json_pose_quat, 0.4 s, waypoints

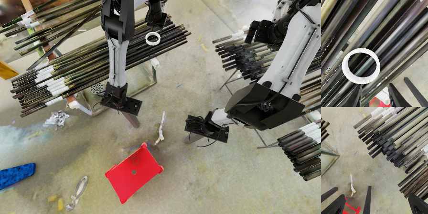R 282 -280 301, 45 -1 -89, 0 -100 1, 95. L 448 169 100, 18 -1 -98, 0 -100 1, 42. Camera -202 -49 712, 32 10 -94, 30 -96 0
{"right": {"position": [0.282, -0.280, 0.301], "rotation": [0.004, 0.973, 0.001, 0.233], "gripper": 0.095}, "left": {"position": [0.448, 0.169, 0.100], "rotation": [0.003, 0.996, 0.000, 0.091], "gripper": 0.042}}

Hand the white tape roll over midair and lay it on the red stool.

{"left": {"position": [0.450, 0.160, 0.035], "rotation": [-0.003, 0.996, 0.000, 0.085]}}
